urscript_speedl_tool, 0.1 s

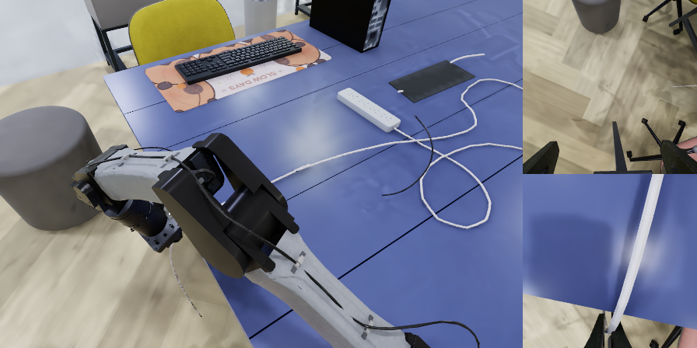R -179 584 360, 26 94 24, 71 -2 -71, 8. L -694 242 156, -10 88 47, 98 0 19, 92. Camera 565, 0 74 68, 100 0 0

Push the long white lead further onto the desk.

speedl(in_tool([0.000, 0.000, 0.000, 0.03, -0.01, 0.01]), a=5) # right
rq_move(255) # right
speedl(in_tool([0.000, 0.000, 0.000, 0.00, 0.00, 0.00]), a=5) # left
rq_move(0) # left
